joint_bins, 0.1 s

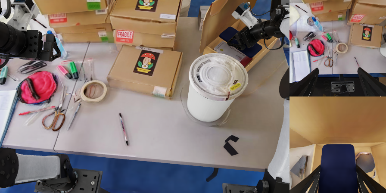R joints -6 139 126 -48 -32 -45, 581 -268 114, 45 49 -75, 73 -68 0, 76. L joints 13 77 99 -84 7 12, 278 343 322, 48 -1 -88, -2 -100 0, 94. Camera -75 0 718, 51 10 -86, 10 -99 -6

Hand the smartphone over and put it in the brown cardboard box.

129 130 127 130 130 128 177 128 128 128 128 128 128 255
